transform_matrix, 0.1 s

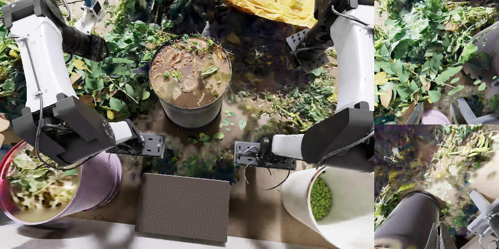R 247 -248 377, 9 -1 -100, -86 -50 -7, 5. L 248 318 389, 35 -10 -93, -27 -96 0, 36. Camera -83 -1 923, 23 7 -97, 9 -99 -5
right matrix: 0.497 -0.863 0.089 0.247 -0.866 -0.500 -0.005 -0.248 0.049 -0.075 -0.996 0.377; gripper: 0.005
left matrix: 0.897 -0.269 0.350 0.248 -0.249 -0.963 -0.101 0.318 0.365 0.003 -0.931 0.389; gripper: 0.036

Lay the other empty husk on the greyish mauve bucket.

right matrix: 0.490 -0.865 0.111 0.240 -0.868 -0.496 -0.030 -0.285 0.081 -0.082 -0.993 0.377; gripper: 0.003
left matrix: 0.888 -0.315 0.334 0.248 -0.295 -0.949 -0.109 0.294 0.352 -0.002 -0.936 0.387
